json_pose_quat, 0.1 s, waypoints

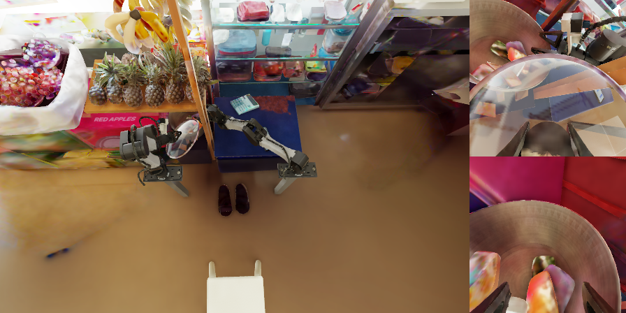R 449 206 153, 46 80 -38, 87 -50 0, 70. L 243 304 283, 59 -57 -57, -18 -78 59, 40. Camera -338 -14 1498, 33 -1 -94, -3 -100 0
{"right": {"position": [0.449, 0.206, 0.153], "rotation": [0.278, -0.719, -0.417, -0.481], "gripper": 0.070}, "left": {"position": [0.243, 0.304, 0.283], "rotation": [0.329, 0.885, 0.018, 0.329], "gripper": 0.040}}

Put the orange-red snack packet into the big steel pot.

{"right": {"position": [0.461, 0.164, 0.193], "rotation": [0.280, -0.725, -0.415, -0.474]}, "left": {"position": [0.258, 0.310, 0.282], "rotation": [0.331, 0.885, 0.019, 0.326], "gripper": 0.000}}
